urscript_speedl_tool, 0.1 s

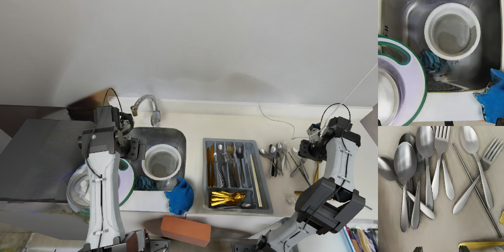R 519 693 410, 8 94 32, 97 1 -26, 31. L -193 583 350, 2 90 43, 100 -1 -3, 92. Camera 877, 2 78 63, 100 -3 0

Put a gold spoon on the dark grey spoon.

speedl(in_tool([0.020, 0.122, 0.082, -0.05, -0.09, 0.21]), a=5) # right
rq_move(172) # right
speedl(in_tool([0.000, 0.000, 0.000, 0.00, 0.00, 0.00]), a=5) # left
rq_move(0) # left
